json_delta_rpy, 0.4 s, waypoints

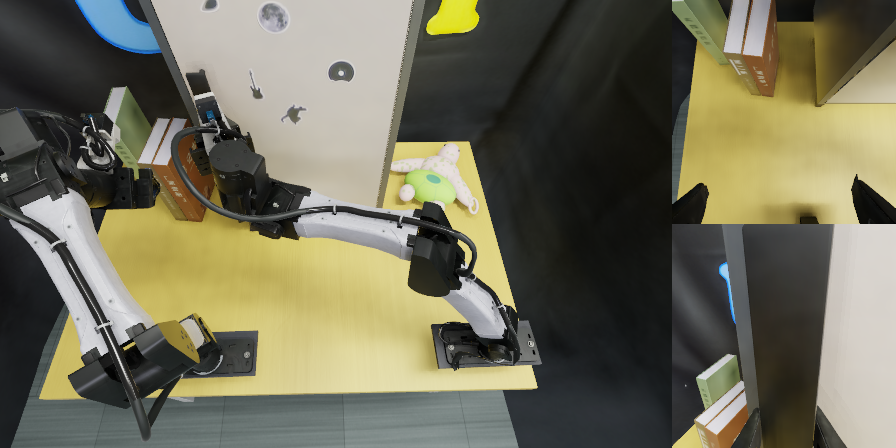R 336 239 493, 94 34 7, 34 -94 0, 30. L 234 391 437, 61 -1 -80, -2 -100 0, 90. Camera -167 39 963, 51 -2 -86, -4 -100 0

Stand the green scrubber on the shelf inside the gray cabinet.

{"right": {"position": {"x": 3.4, "y": -1.6, "z": -1.8}, "rotation": {"roll": -1.4, "pitch": -0.5, "yaw": -1.0}, "grip": 0.60}, "left": {"position": {"x": 0.3, "y": 0.2, "z": -0.6}, "rotation": {"roll": 0.3, "pitch": -0.7, "yaw": -0.3}, "grip": 0.99}}
